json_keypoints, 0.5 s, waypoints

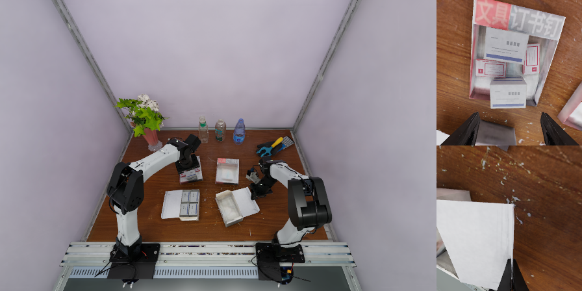R 234 -221 52, -15 35 -93, 32 -87 -38, 1. L 372 108 104, 23 2 -97, 36 -93 7, 64. Camera -120 -47 889, 64 0 -77, 0 -100 0
{"right": {"points": [251.5, -263.1, 162.7, 230.2, -212.3, 55.6, 237.0, -230.6, 47.6]}, "left": {"points": [343.8, 106.0, 221.2, 386.8, 69.0, 107.4, 356.2, 147.1, 101.5]}}

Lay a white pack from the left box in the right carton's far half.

{"right": {"points": [232.6, -291.6, 166.3, 215.2, -219.8, 71.3, 218.7, -236.1, 60.3]}, "left": {"points": [343.8, 106.0, 221.4, 387.1, 68.7, 107.7, 356.3, 147.2, 101.6]}}
